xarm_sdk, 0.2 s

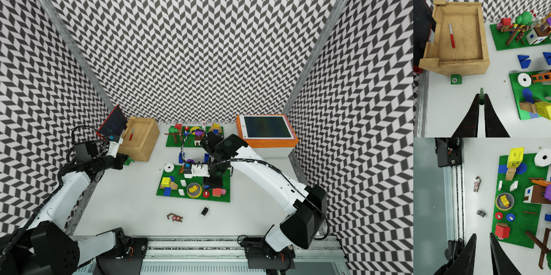R 188 -42 207, -19 40 -90, 98 0 -21, 21. L 351 346 173, 69 -19 -70, -21 -98 5, 7. Camera -47 -54 795, 64 1 -77, 0 -100 -1
right.set_servo_cartesian([188.0, -42.0, 206.9, -166.7, -22.9, 84.9])
right.set_gripper_position(199)
left.set_servo_cartesian([350.7, 346.5, 172.5, 176.1, -45.6, -9.6])
left.set_gripper_position(65)

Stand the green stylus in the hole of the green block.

right.set_servo_cartesian([188.1, -42.0, 206.8, -166.8, -22.9, 84.9])
right.set_gripper_position(197)
left.set_servo_cartesian([365.7, 379.7, 163.5, 178.5, -42.7, -9.0])
left.set_gripper_position(0)
